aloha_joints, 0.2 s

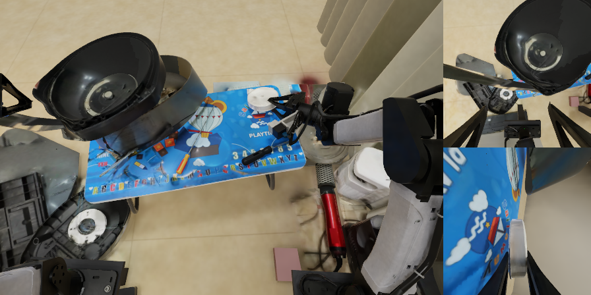R joints 1 132 67 37 -53 -108, 511 -167 40, 52 81 -26, 20 18 96, 23. L joints 13 78 99 -84 7 11, 277 354 304, 48 -1 -88, 1 -100 1, 92. Camera 60 -29 587, 47 2 -88, 4 -100 0
[0.229, 1.354, 1.725, -1.468, 0.124, 0.189, 1.00, 0.018, 2.296, 1.169, 0.653, -0.924, -1.890, 0.25]

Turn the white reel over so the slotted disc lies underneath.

[0.229, 1.354, 1.725, -1.468, 0.124, 0.189, 1.00, 0.018, 2.296, 1.169, 0.654, -0.924, -1.887, 0.17]
